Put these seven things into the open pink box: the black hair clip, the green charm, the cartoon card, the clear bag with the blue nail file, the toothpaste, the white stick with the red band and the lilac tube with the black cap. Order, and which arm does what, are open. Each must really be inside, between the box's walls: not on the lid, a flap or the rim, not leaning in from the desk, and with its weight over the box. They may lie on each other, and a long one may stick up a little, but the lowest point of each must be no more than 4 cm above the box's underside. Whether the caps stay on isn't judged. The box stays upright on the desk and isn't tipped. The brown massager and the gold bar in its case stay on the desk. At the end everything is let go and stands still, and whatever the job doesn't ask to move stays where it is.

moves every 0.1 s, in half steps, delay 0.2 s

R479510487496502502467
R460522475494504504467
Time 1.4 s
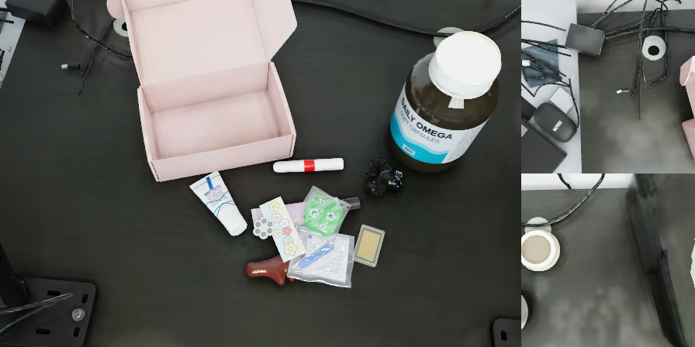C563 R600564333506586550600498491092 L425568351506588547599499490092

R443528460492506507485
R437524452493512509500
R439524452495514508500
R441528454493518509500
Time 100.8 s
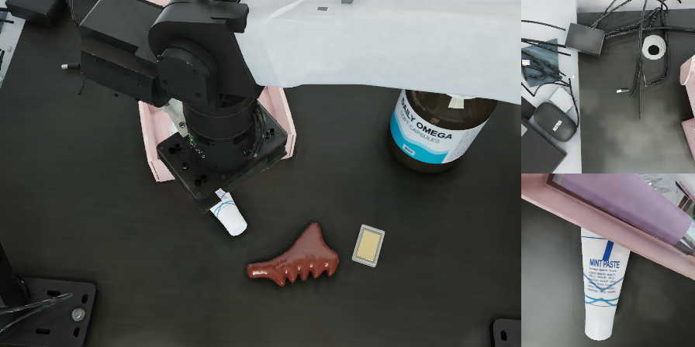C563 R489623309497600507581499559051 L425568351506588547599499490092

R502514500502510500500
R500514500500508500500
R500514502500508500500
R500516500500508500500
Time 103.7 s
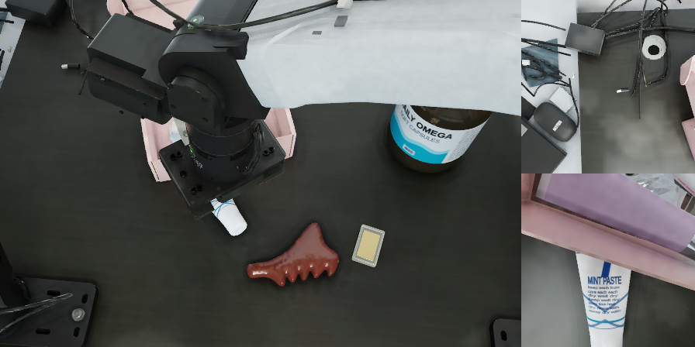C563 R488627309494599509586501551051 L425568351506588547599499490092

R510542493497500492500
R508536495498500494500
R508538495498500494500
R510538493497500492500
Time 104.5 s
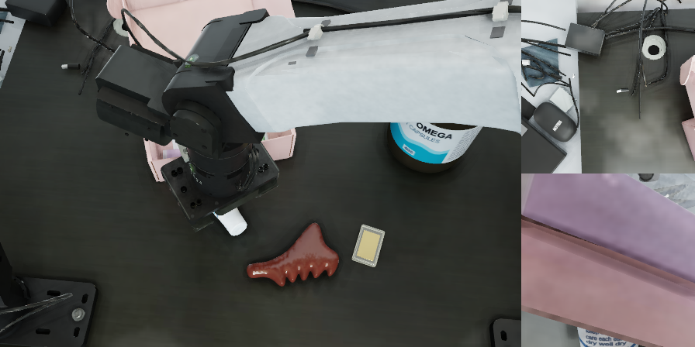C563 R487636310494599509586500551051 L425568351506588547599499490092

R510526495498500494500
R508522495498500494500
R508516495
R508516495
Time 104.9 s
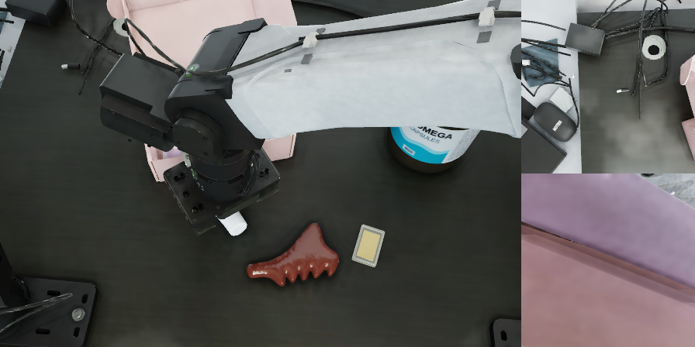C563 R487639309495599509586500551051 L425568351506588547599499490092

R508514495
R508514495
R508514495
R508514495
R508514495
R508512495
R508512495
R508512495498500496460
R508512495498500496460
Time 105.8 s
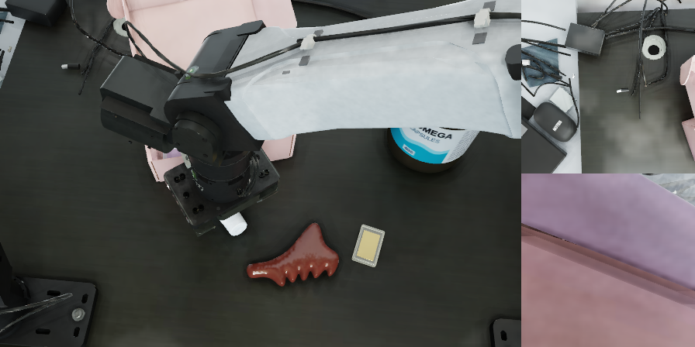C563 R487639309495599509586500551051 L425568351506588547599499490092

R508512495498500496469
R508512495498500496471
R508512495498500496471
R508512495498500496471
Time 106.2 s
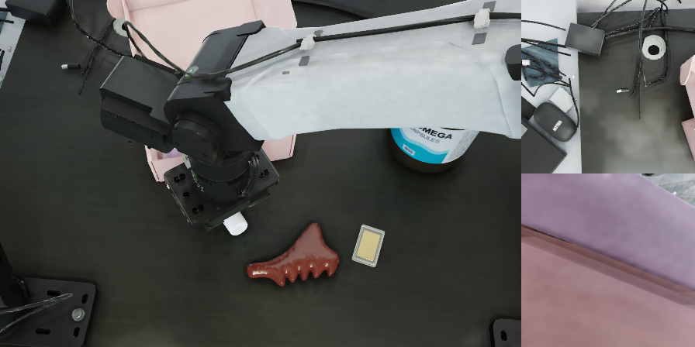C563 R487639310495599509586499551029 L425568351506588547599499490092

R508512495
R508512495
R508510495
R508510495
R508512495
R508512495
R508512495
R508512495
R500480496498500500490
R494448496500500504490
R490426497500486504490
R480404499503474508490
R474392504505458510490
R476390504503450510490
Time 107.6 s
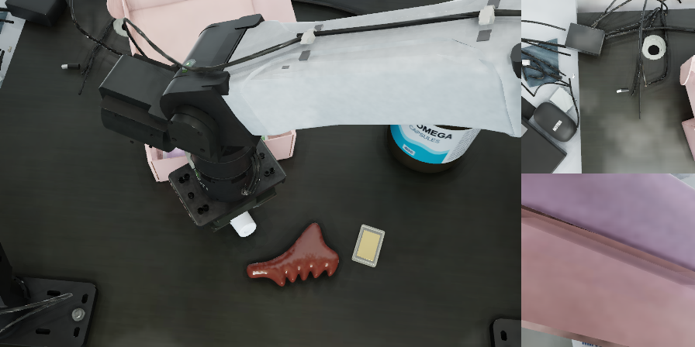C563 R490635309500600507584496554029 L425568351506588547599499490092

R473390516503444512490
R472394530503442512490
R471412546503440512490
R474438560501440508490
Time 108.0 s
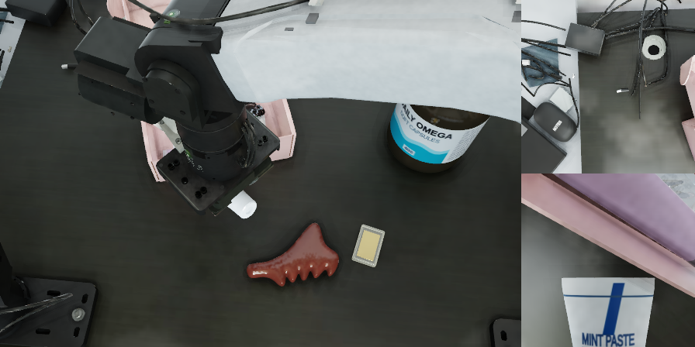C563 R489625309501600507571494570029 L425568351506588547599499490092

R480466569498440502490
R484484569496440498490
R482484567496438500490
R478478566496438504490
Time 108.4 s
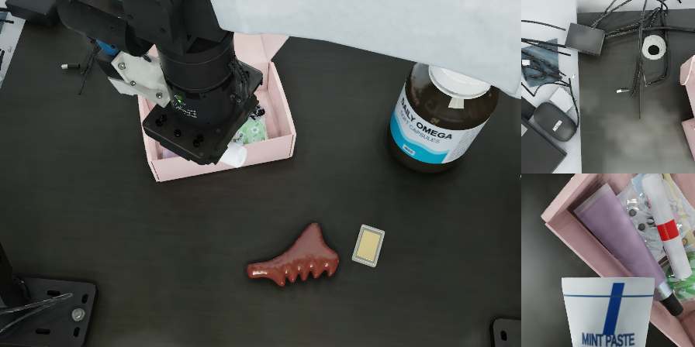C563 R486617319499600508549494587029 L425568351506588547599499490092

R478476562501440512490
R480478557507444518490
R489480545507452516490
R490482537507458516490
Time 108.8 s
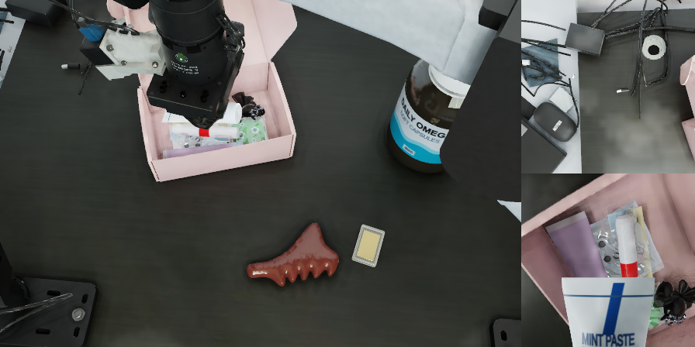C563 R484617330498600507524494597029 L425568351506588547599499490092

R494498534500454506490
R498512534496450498490
R498532528494450494490
R499546518492456495490
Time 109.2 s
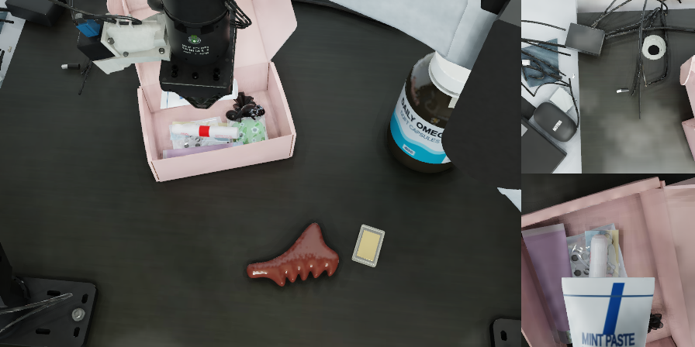C563 R482618336493599510503491600029 L425568351506588547599499490092

R498530506492466499490
R496520502492480501490
R496514502492488501490
R496514504492494501490
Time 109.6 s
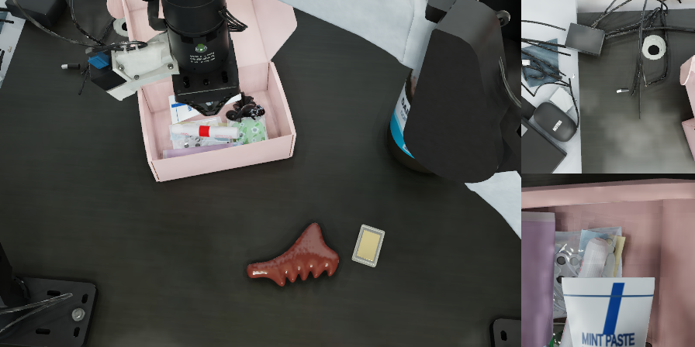C563 R483626339499600505483494598029 L425568351506588547599499490092

R496514504492496501490
R494508504494498504490
R494502504494500504490
R496502502494500504490
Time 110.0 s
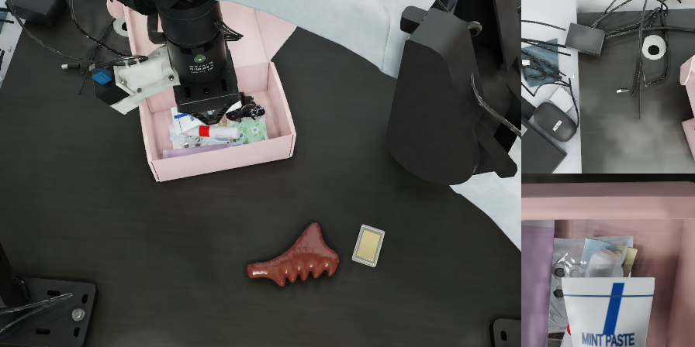C563 R483631339502600503479498598029 L425568351506588547599499490092

R494506504494500504490
R496508504494500504490
R496506504494500504490
R498504502494500504490
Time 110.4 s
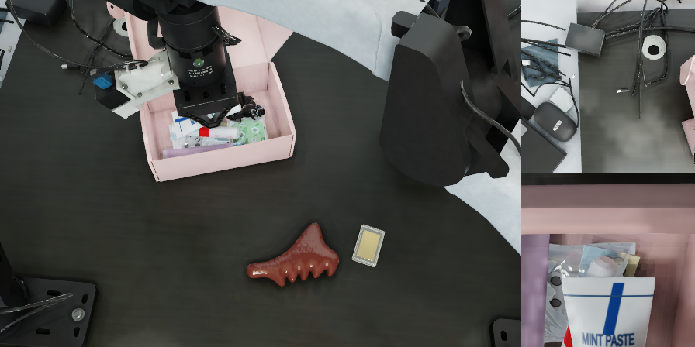C563 R483633339503600502479498598029 L425568351506588547599499490092

R498504502494500504490
R498504502494500504490
R498504502494500504490
R498504502494500504490
R498504500494500502490
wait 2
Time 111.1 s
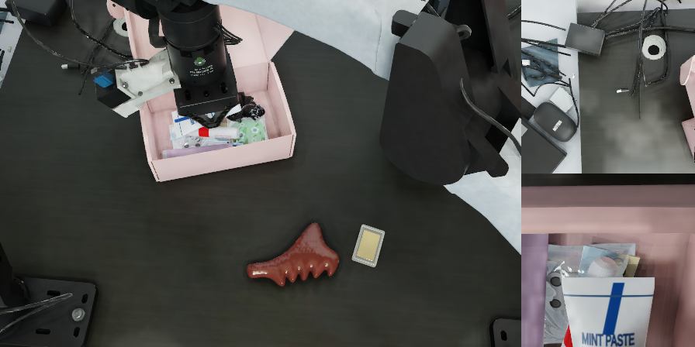C563 R482633339502600501479500598029 L425568351506588547599499490092

hold
hold
hold
hold
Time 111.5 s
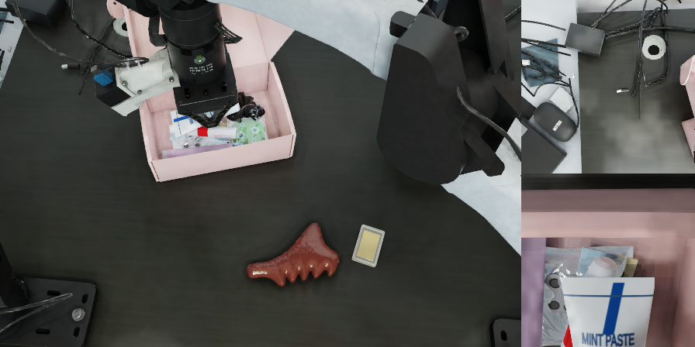C563 R482633339501600500479500598029 L425568351506588547599499490092

hold
R500502500500500500514
R500502500500500500512
R502502500500500500510
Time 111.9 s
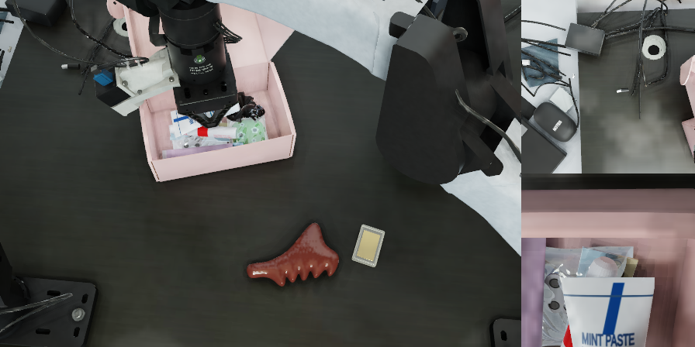C563 R482633339501600500479501598030 L425568351506588547599499490092

hold
hold
hold
R496482504504500504500
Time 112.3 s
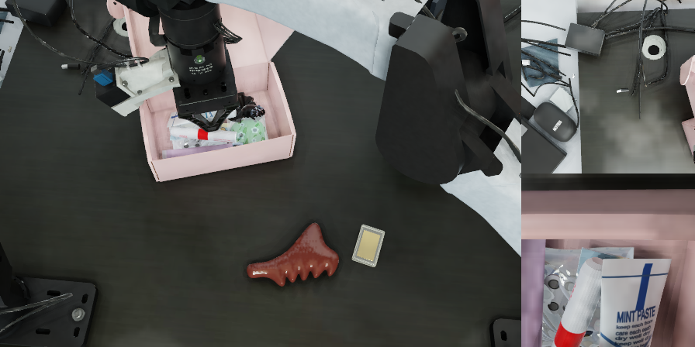C563 R482633339501600500479501598040 L425568351506588547599499490092

R491462509507500510500
R491446509511500513500
R489430509513500519500
R502392504515500521500
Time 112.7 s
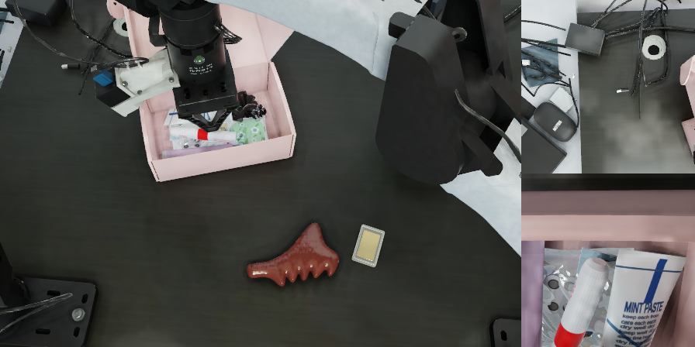C563 R482633340500600500479500598040 L425568351506588547599499490092

R514352499515500521500
R510360501515500521500
R530370494515500521500
R555390484513500517500
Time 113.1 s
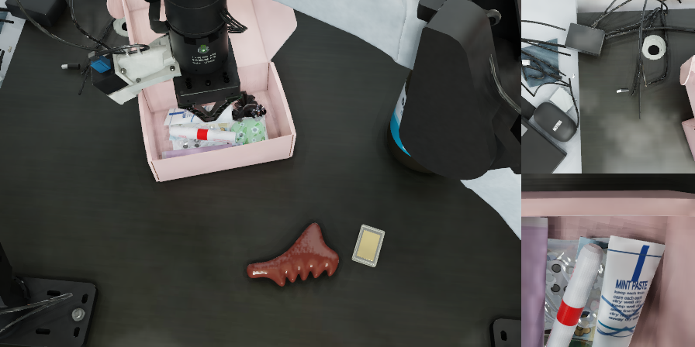C563 R482626340495600504479495598040 L425568351506588547599499490092

R561412482504500504500
R553420486498500496500
R555432484496500494500
R559434486498498496500
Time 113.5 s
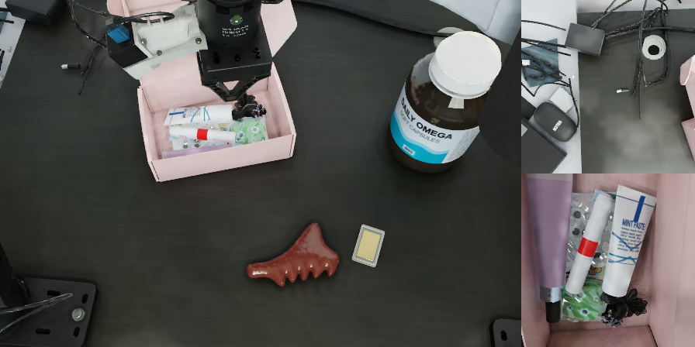C563 R490615338493600505480494598040 L425568351506588547599499490092

R565434484498498496500
R575426479
R577422475506498506500
R582422473507498508500
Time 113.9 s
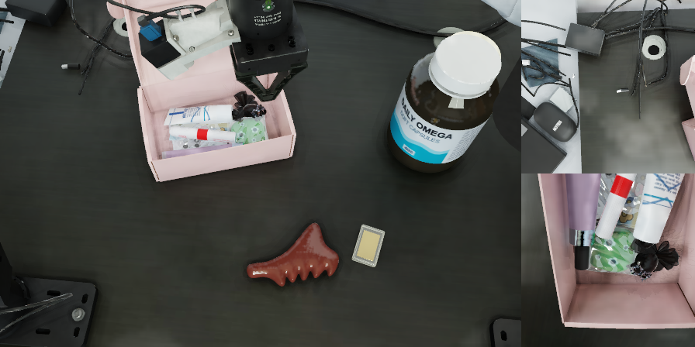C563 R500612335502600498480502598040 L425568351506588547599499490092

R559432480509498509500
R557440482509498507500
R559448478506498506500
R563448478506498506500
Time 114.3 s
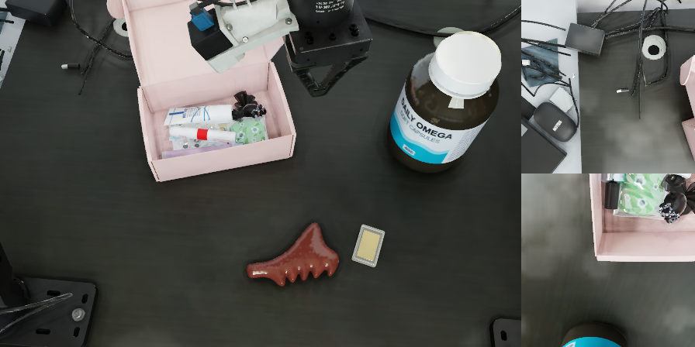C563 R512605332503600497480503598040 L425568351506588547599499490092

R559444480509498507500
R541450483509498507500
R535456484506498506500
R533464484504498504500
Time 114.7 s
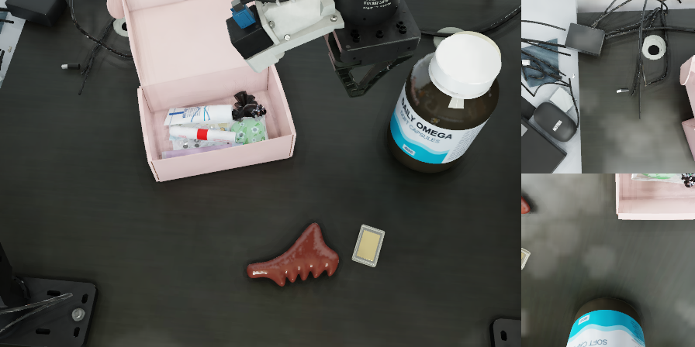C563 R521602329503600497480503598040 L425568351506588547599499490092

R533464486504498504500
R531462484506500506500
R527462484506498506500
R525464484506500506500
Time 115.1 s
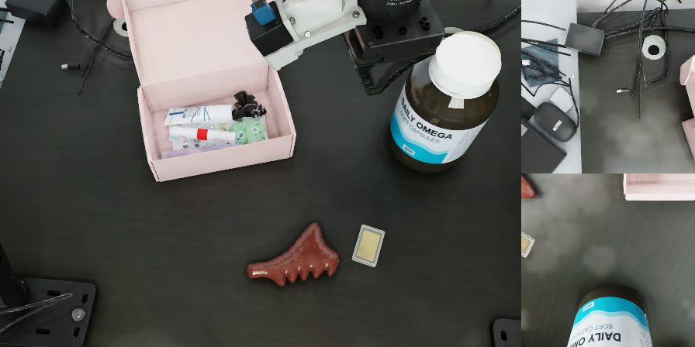C563 R525601328503600497480503598040 L425568351506588547599499490092

R525466484506500504500
R527466484504500504500
R523466484506500504500
R517468489506500506500
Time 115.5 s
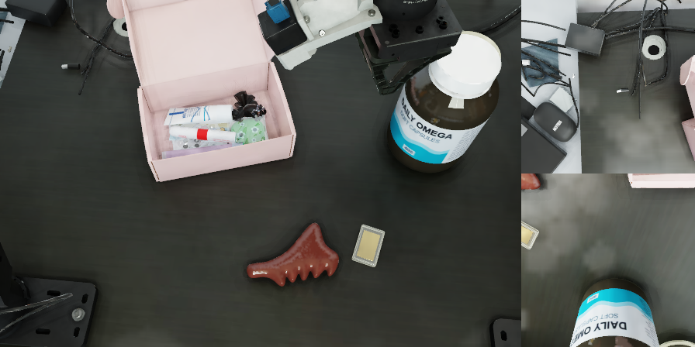C563 R527599327503600497480503598040 L425568351506588547599499490092

R513470489506498506500
R511472489506498504500
R511472489506500504500
R509472489506500506500
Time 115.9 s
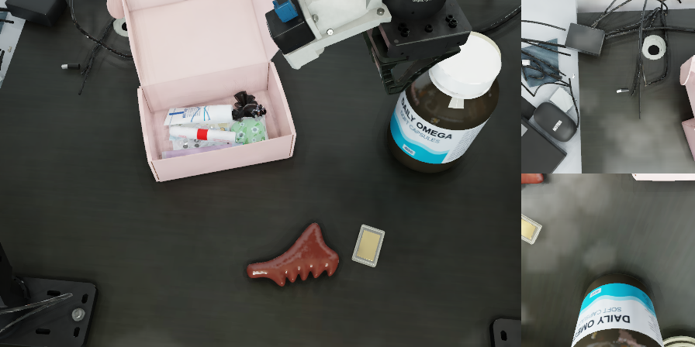C563 R528599327502600497480503598040 L425568351506588547599499490092

R511472489506500506500
R511472489506500504500
R509472489506500506500
R509470489506500506500
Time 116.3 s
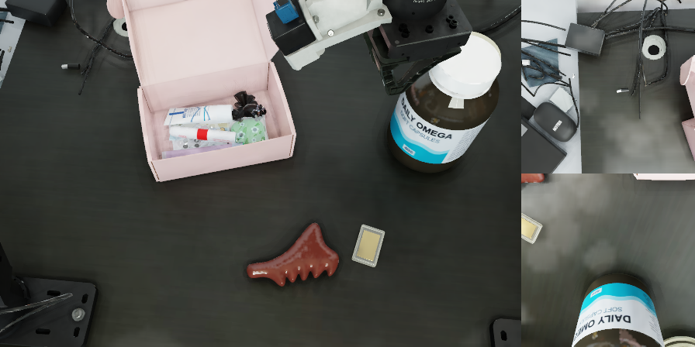C563 R529599327502600497480503598040 L425568351506588547599499490092

R509470489506500506500
R509470489506500506500
R509470491506500506500
R509470489506500506500
R507476491506500504500
R508482493
R508484493
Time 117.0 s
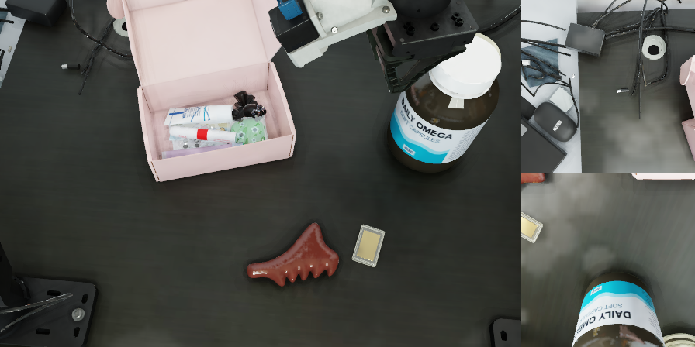C563 R529597327501600498479502598040 L425568351506588547599499490092

R508484493
R508484493
R508484493
R508484493
R506486494
R504490496
hold
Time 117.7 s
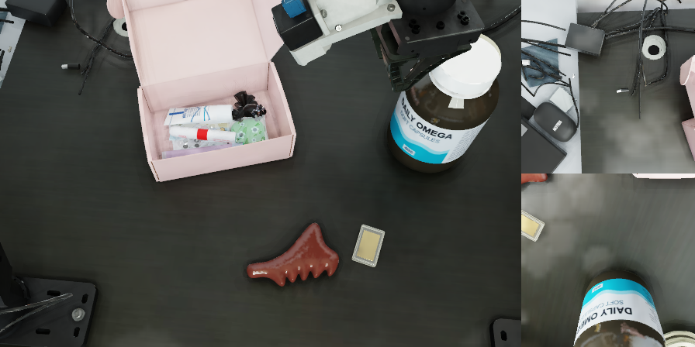C563 R529596326500600499479501598040 L425568351506588547599499490092

hold
hold
hold
hold
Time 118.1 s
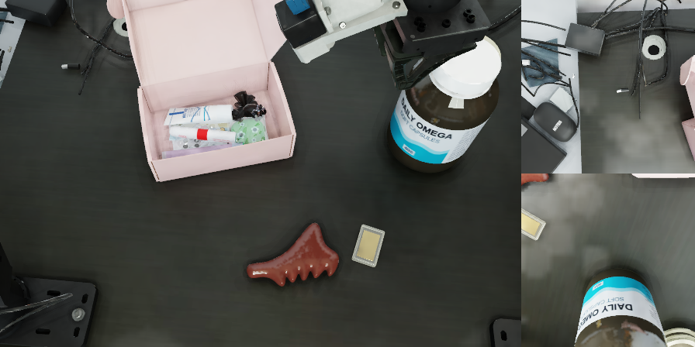C563 R530595326500600500479500598040 L425568351506588547599499490092

hold
hold
hold
hold
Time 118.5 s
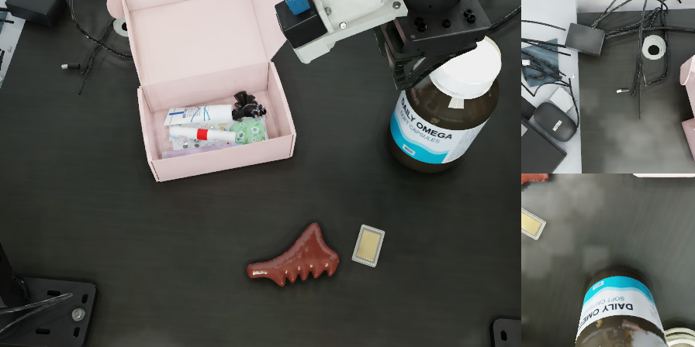C563 R530595326500600500479500598040 L425568351506588547599499490092

hold
hold
hold
hold
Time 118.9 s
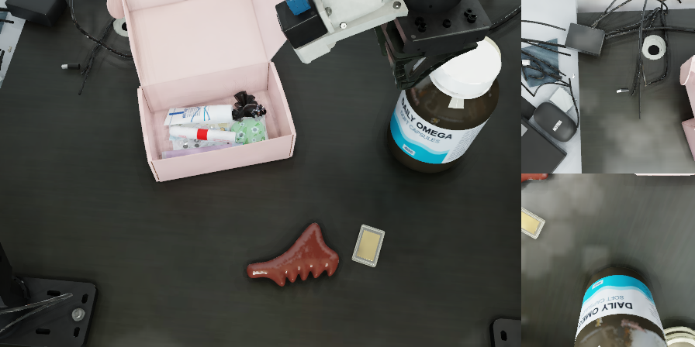C563 R530595326500600500479500598040 L425568351506588547599499490092

done
